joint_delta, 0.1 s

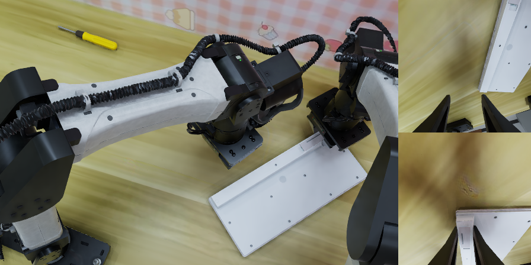R joints 10 119 84 -57 -2 48, 368 -161 24, -5 3 -100, -63 -78 1, 24. L joints -40 106 81 -65 2 -9, 257 4 92, -1 -3 -100, -52 -85 3, 51. Camera 39 -33 764, 31 12 -94, 36 -93 0

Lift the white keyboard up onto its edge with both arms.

R492506507513515551476 L462519536481484548501
